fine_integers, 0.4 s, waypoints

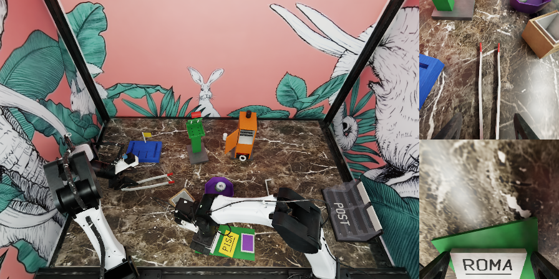R 139 60 18, 0 0 -100, 92 -38 0, 93. L 353 352 70, 17 -71 -68, -97 -26 3, 59. Camera -129 65 887, 64 -1 -77, 0 -100 2
13942,6028,1815,26095,17461,63,9335,35282,35163,7012,19842,-15055,8420,5891

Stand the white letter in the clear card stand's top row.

13952,6052,1815,26047,17542,77,7276,35282,35163,7014,19840,-15063,8424,5988
